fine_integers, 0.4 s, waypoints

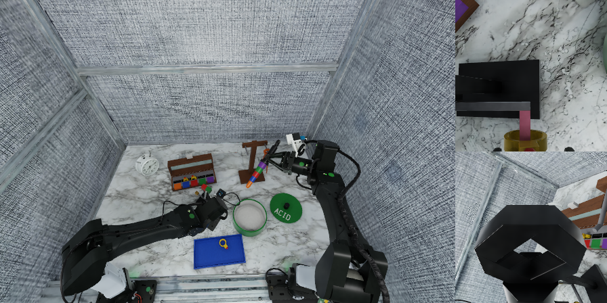R 359 -222 318, 46 88 -14, 35 -32 -88, 20. L 258 2 95, 55 -15 -82, -54 -81 -22, 41. Camera -61 -66 846, 66 -1 -76, -3 -100 -1
35873,-22162,31841,-17589,61,-7019,1987,25755,170,9460,-28069,9443,-9275,4100

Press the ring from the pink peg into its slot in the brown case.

35884,-22162,31844,-17590,64,-7020,0,26094,339,8934,-27692,9554,-9299,4126
